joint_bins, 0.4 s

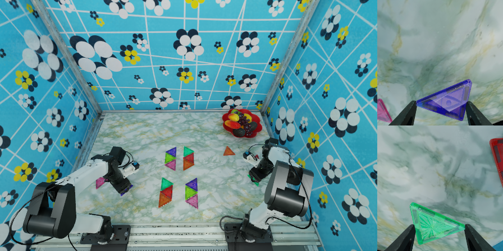R joints -22 92 54 -52 0 -56, 241 -402 50, -1 1 -100, 55 -83 -1, 62. L joints -8 81 42 -51 0 35, 203 276 42, -1 0 -100, -68 -73 0, 62. Camera -116 -49 898, 64 -1 -77, -1 -100 0

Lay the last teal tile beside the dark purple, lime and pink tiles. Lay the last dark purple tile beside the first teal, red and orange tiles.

172 116 115 129 128 194 138 106 136 135 130 128 79 137
